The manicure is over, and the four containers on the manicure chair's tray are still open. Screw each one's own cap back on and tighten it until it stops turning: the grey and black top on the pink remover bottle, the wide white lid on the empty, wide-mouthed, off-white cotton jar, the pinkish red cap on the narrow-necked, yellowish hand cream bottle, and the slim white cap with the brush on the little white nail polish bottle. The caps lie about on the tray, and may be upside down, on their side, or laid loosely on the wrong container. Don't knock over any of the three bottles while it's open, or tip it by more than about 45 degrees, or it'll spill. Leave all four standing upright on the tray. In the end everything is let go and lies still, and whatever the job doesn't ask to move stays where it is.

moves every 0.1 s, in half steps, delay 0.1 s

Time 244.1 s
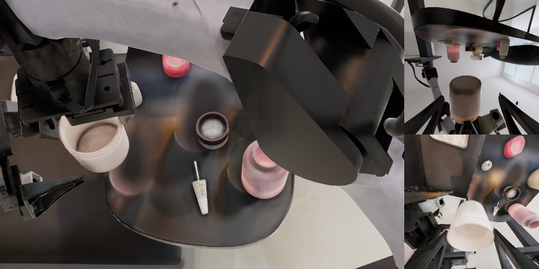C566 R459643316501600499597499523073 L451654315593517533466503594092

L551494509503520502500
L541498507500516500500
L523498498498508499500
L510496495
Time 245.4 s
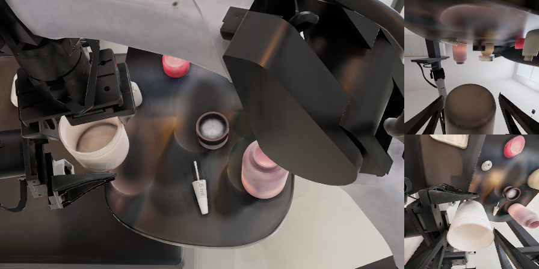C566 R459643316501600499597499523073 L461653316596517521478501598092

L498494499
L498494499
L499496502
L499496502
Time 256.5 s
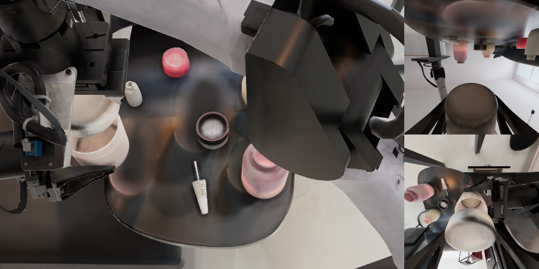C566 R459630318501600500400501501080 L461652316596517521479502598070

R501504491
R501500496
hold
hold
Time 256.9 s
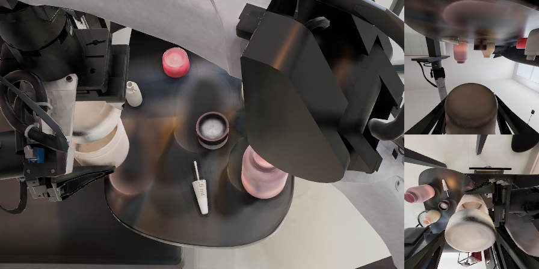C566 R459632317502600500400502500080 L461652316596517521479502598070

hold
hold
R503504492 L500500500500500500508
R505512482501500498500
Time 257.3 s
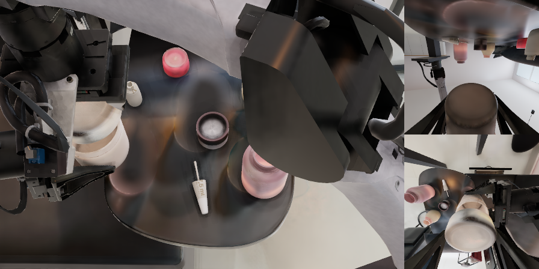C566 R459632317502600499400502499080 L461652316596517521479502598070

R505518482
R499512490
R504516498
R503516499
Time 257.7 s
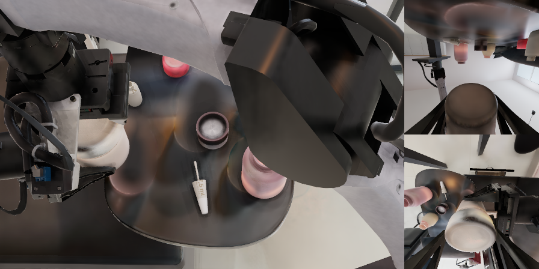C566 R459639315503600499400503498080 L461653316596517520479502598070

R503504499
R500496500 L501494503
R500496500 L501494503
R499496502 L499494504
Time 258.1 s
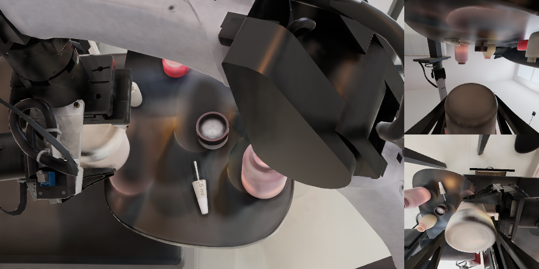C566 R459640315503600500400503498080 L461653315596518520480502598070

R499496502 L499494504
R499494502 L501494503
R499494502 L501494503
R499494502 L501494503
R499496502 L501494503
R499496502 L499494502
R499496502 L499496502
L499496502
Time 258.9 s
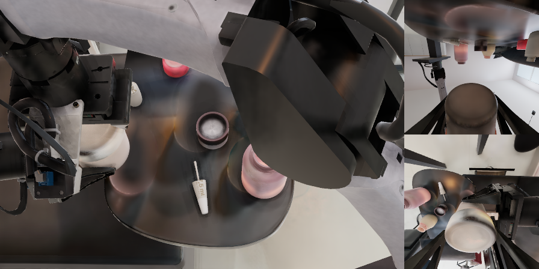C566 R459640315503600500400503499080 L461653316596517520479502598070

hold
hold
R500506500501536503490
R500514500501570503490
R504514498499598502490
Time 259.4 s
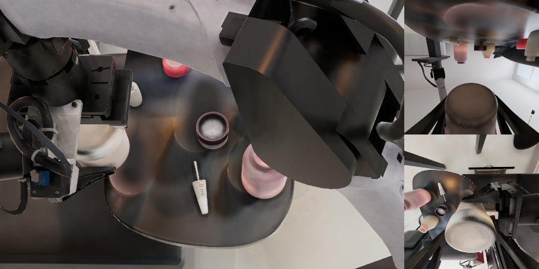C566 R458640316502600501400502507080 L461653316596517521479502598070

R504514498497612501490
R504514498497620501490
R504514498498624499490
R504514498496626499490
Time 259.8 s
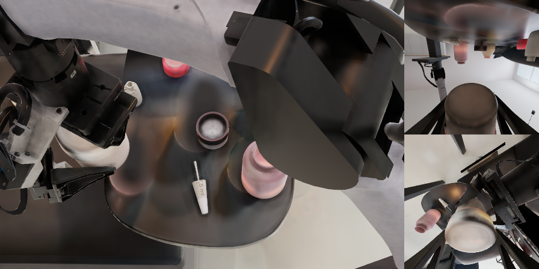C566 R459640315502600501417501555080 L461653316596517520479502598070

R503514499496628499490
R503514499498630499490
R502512501498630499490
R502512501498632499490
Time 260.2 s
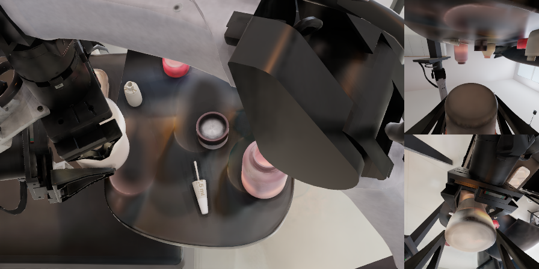C566 R459640315502600500461500592080 L461653315596518520480501598070

R502512501498634499490
R502512501497636501490
R502512501497642501490
R504512501496644499490
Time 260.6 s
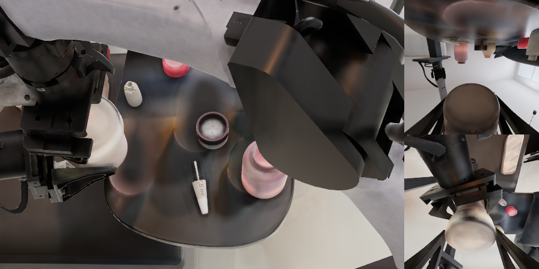C566 R458640315501600501516499599080 L462653316596517520480501598070

R507512500497642498490
R509512501497590498490
R509512501498534496490
R512512500496508495490
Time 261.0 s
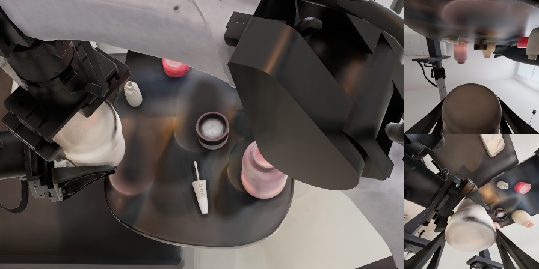C566 R458640315501600501561499579080 L462652316596517520479501598070

R511512502498506496490
R509512501498554496490
R510512499495600497490
R512510500495644497490
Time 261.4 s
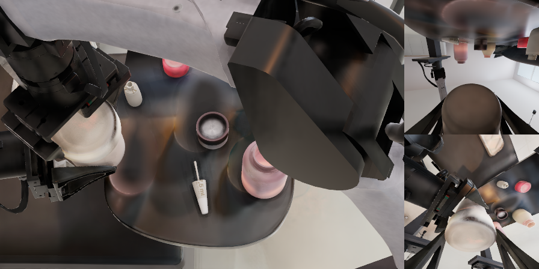C566 R458640315500600500566499575080 L462652316596517520480501598070

R512506500495668497490
R512502500495678497490
R509500501497682498490
R509500501497686498490
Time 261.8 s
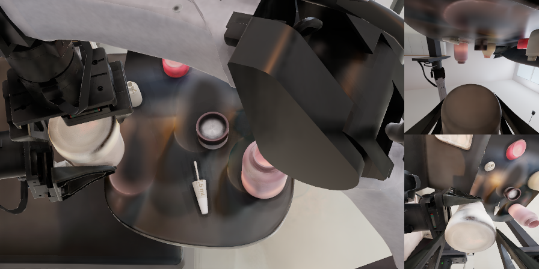C566 R457640315500600500599500516080 L462653316596517520479502598070

R509500501496688499490
R509500501496644499490
R509500501497600498490
R509500501497562498490
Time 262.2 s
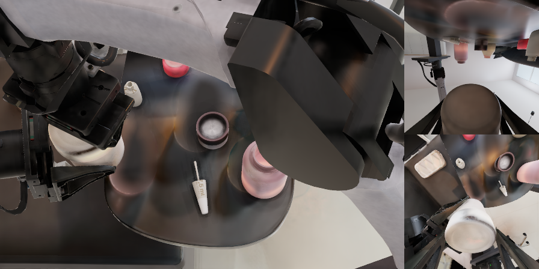C566 R457640315500600501583500444080 L461652316596517520479503598070

R507500500497538498490
R508500498497528498490
R508500498497524498490
R507500500497522498490
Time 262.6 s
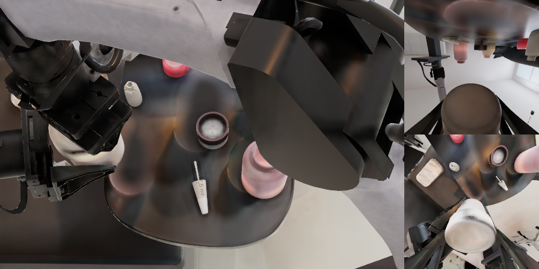C566 R457640315500600501579500438080 L461652316596517520479503598070

R507500500497520498490
R507500497496518499490
R504500498497514501490
R504500498497510501490
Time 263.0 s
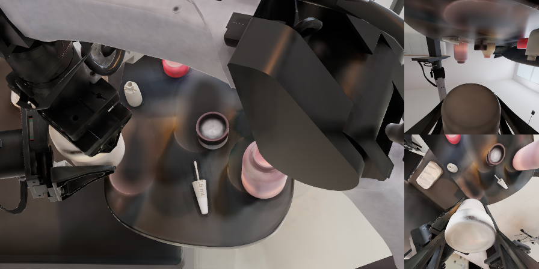C566 R457640315501600501575500434080 L461652316596517520479502598070

R504500498497506501490
R504500498
R504500498
hold
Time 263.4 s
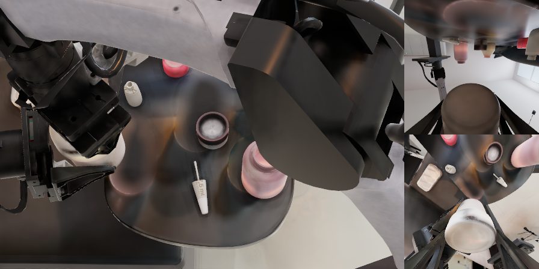C566 R458640315501600501572500431080 L461652316596517520479501598070

hold
R502500497
hold
hold
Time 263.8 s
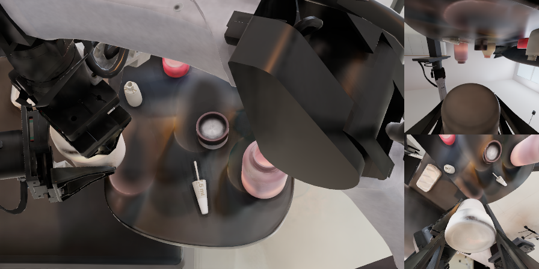C566 R458640315500600500571500430080 L462652316596517520479502598070

R503488499501494498504 L502500501500500500504
R502476501
R500476500
R497478501
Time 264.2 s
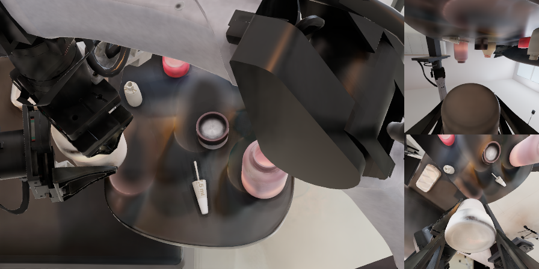C566 R458640315501600500571499430080 L462652316597516520479502598070

R494484498 L495506497
R494486498 L493508496
R494486498 L493508496
R494486498 L493510496
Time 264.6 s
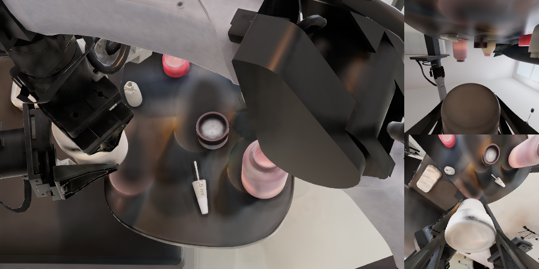C566 R458639315501600500572499430080 L463651316597515521479501598070

R494488498 L493512496498502506500
R495492497 L494516494497502508500
R495494497 L494518491496502507500
R495498497 L494520491495504508500
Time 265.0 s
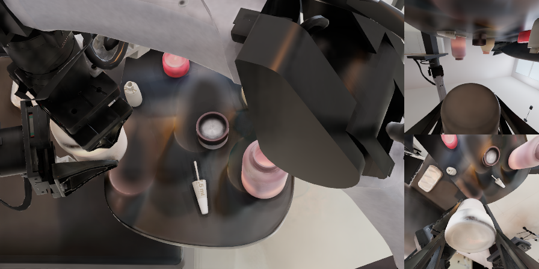C566 R458637316501600501573500431080 L463649317596513523477500597070

R496498499 L494522491495504508500
R497500498 L494524491495504508500
R497500498 L495524490495504508500
L495524490495504508500
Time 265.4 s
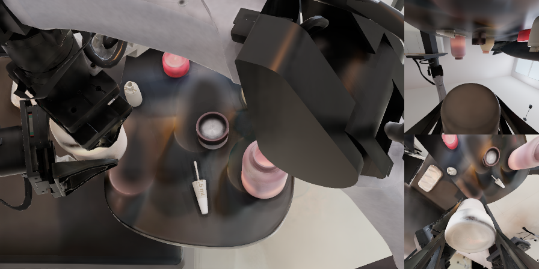C566 R458637316501600501573499431080 L463649317596513523477500597070

L495524490495506508500
L495524490493506510500
L494524491495506508500
L495524490493506510500
L494524491496506509500
L494524491493506510522
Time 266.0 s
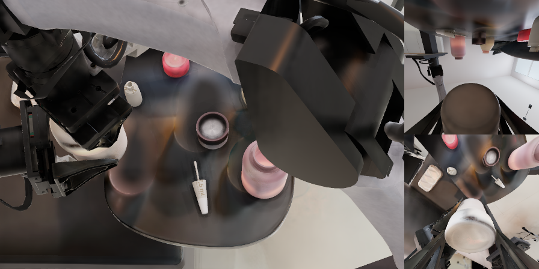C566 R458637316501600501573499432080 L463649317596513523477500597070

L494524491493506510522
R496502502 L495524490493506510512
R496504509506494502500 L502522489495508508500
R497504512506492502500 L502518489496506507500
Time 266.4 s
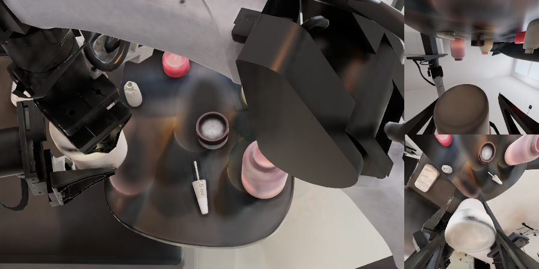C566 R459637314501600497570497429080 L461650317596515523477500597090

R500504512506492499500 L502514494495504504500
R502504511506494499500 L479508496496494502500
R502502511506496499500 L457502496496484499500
R503504509506498499500 L428500501498474499500
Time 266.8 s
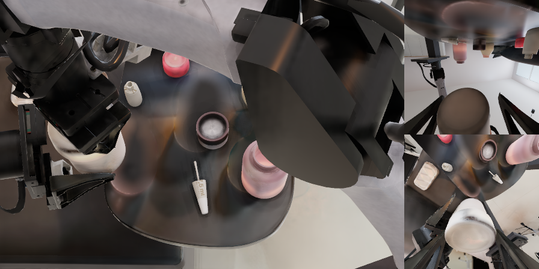C566 R458637314500600497572498430080 L458652316595518524475500597090

R506504506 L412498503498468499500
R505480503503498499500 L422498502499472497500
R502456501502498501500 L438496503499478497500
R515462495502484501500 L471494500501488496500
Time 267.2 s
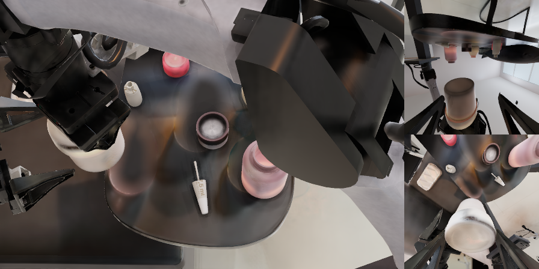C566 R458636315501600498573498431080 L445653317590519539461500592090

R523480494502470501500 L493494500501494496500
R541542488498454496500 L502494501
R546588487498442496500 L502494501
R537608495500438500500 L502494501
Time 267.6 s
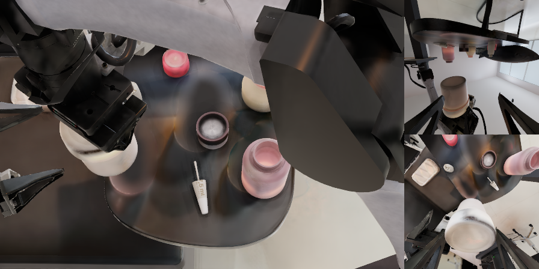C566 R463638313502600498582497443080 L442653317589519541458500591090

R529604500502436501500 L503494499
R519590503501448503500 L502494501
R519582503498462499500 L503496499
R517564504498478496500 L503496499
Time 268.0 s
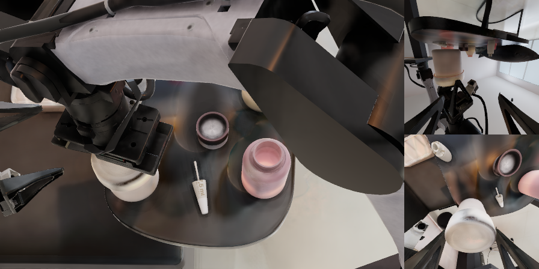C566 R466657311502600498595498470080 L442653317589518542457500590090

R515556503498490496500
R511538505
R507522507499500497500
R505516508
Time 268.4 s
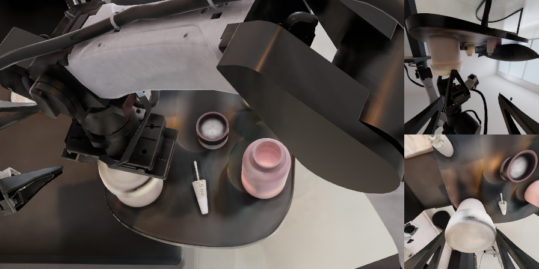C566 R467662311501600499597499478080 L442652318589517542457501590090

R505514508
R507516507 L502502497
R507516507
R507514507
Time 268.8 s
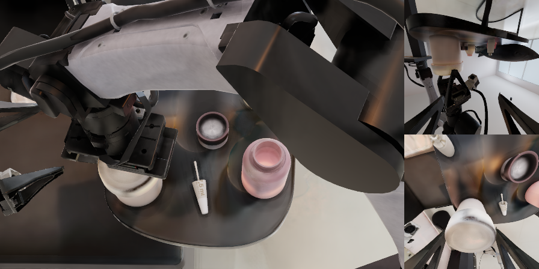C566 R467662311500600499598500478080 L443652317589517542457501590090

R507514507
R507514504
R505512503
R503510499
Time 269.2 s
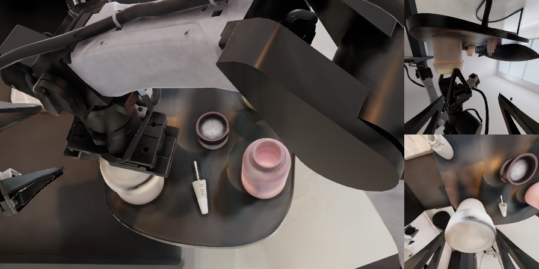C566 R467662312500600499597499477080 L443652317589517542457501590091

R503506499
hold
hold
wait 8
R500504500498502499514
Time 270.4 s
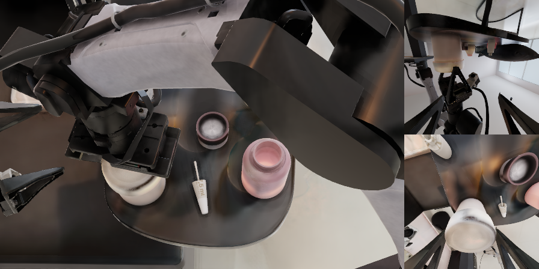C566 R468663312501600499597499477080 L443652317589517542457501590091

R500502500498502499512
R500502500500500500508
R496494499
R496490499
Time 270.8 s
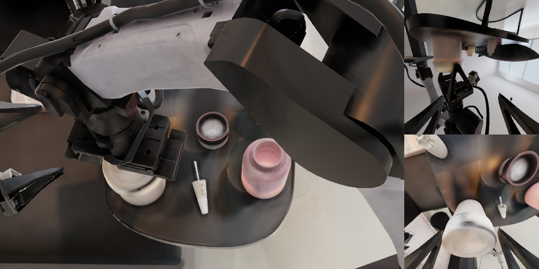C566 R468665312503600498597497477090 L443652317589517542457501590091

R494490501
R488464504503500507500 L500492500
R480436509505500510500 L500484500
R493416514503500509500 L500484500
R506400520503500509500 L499486502
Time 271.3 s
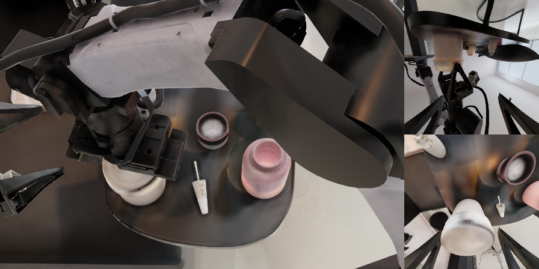C566 R469663312504600498597496477090 L443652317589517542457503590091

R548418543505502508500 L498488503
R581446562503502507500 L498488503
R605470580501502503500 L498488503
R611482589501502503500 L498488503
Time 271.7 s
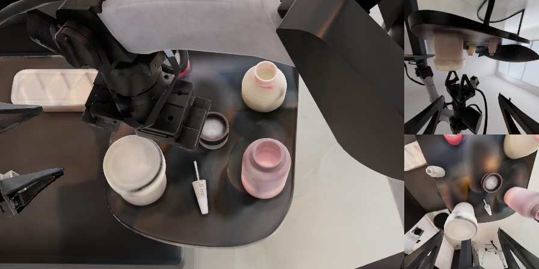C566 R478654319502600498596497471090 L443652317589517542457503590091

R607484591502500504500 L498488503
R609480590504498505500 L498490503
R596482584506496506500 L499492502
R586486580504496505500 L499496502
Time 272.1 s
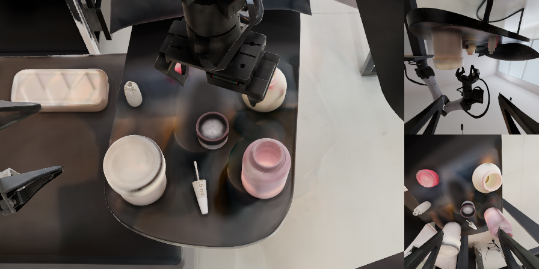C566 R498654335503600496593495463090 L443651317589517542457502590091

R571486563504494505500
R558486554505494503500
R528486535505492503500
R507486522505490503500
